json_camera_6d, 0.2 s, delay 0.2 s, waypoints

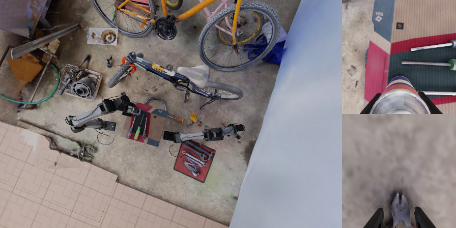R 566 176 1418, 23 26 94, -63 78 -6, 44. L -272 -20 1094, 55 21 81, -23 97 -9, 50. Camera 1445, 1 -8 -100
{"right": {"position": [0.566, 0.176, 1.418], "rotation": [0.741, 0.576, -0.344, -0.629, 0.775, -0.058], "gripper": 0.044}, "left": {"position": [-0.272, -0.020, 1.094], "rotation": [0.803, 0.141, -0.579, -0.234, 0.968, -0.089], "gripper": 0.050}}

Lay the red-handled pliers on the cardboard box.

{"right": {"position": [0.562, 0.178, 1.423], "rotation": [0.744, 0.574, -0.343, -0.627, 0.777, -0.060], "gripper": 0.044}, "left": {"position": [-0.267, -0.021, 1.100], "rotation": [0.792, 0.138, -0.595, -0.233, 0.969, -0.087], "gripper": 0.008}}
